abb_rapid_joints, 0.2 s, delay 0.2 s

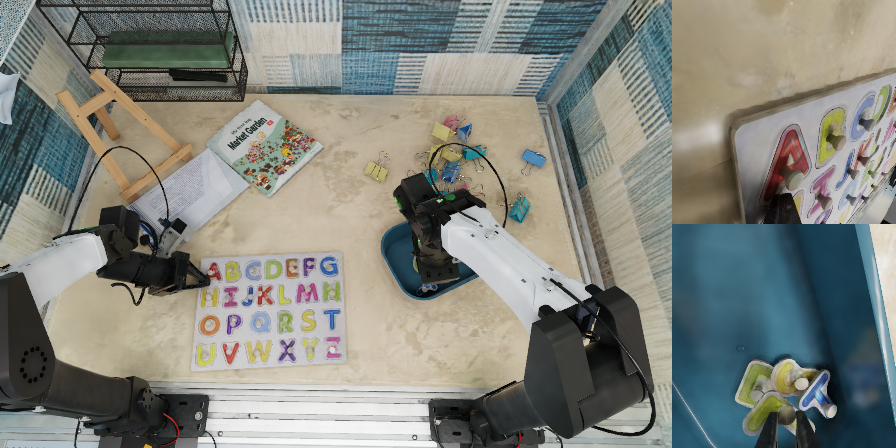R joints 23 97 66 -62 11 106, 274 -223 59, 2 -20 -98, -99 -13 1, 9. L joints 11 97 46 -45 39 9, 248 243 18, 3 -65 -76, 6 -76 65, 0. Camera 47 -41 791, 40 2 -92, 2 -100 -1
T_ROB_R: MoveAbsJ [22.8,97.3,66.5,-61.8,11.1,106.2], vmax, fine, tool0;
T_ROB_R: g_MoveTo 9.0;
T_ROB_L: MoveAbsJ [10.8,97.1,46.4,-45.3,39.4,9.3], vmax, fine, tool0;
T_ROB_L: g_MoveTo 0.0;

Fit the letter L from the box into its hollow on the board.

T_ROB_R: MoveAbsJ [23.3,93.9,70.3,-66.6,11.6,106.7], vmax, fine, tool0;
T_ROB_R: g_MoveTo 1.7;
T_ROB_L: MoveAbsJ [10.8,97.5,45.4,-44.1,35.2,8.5], vmax, fine, tool0;
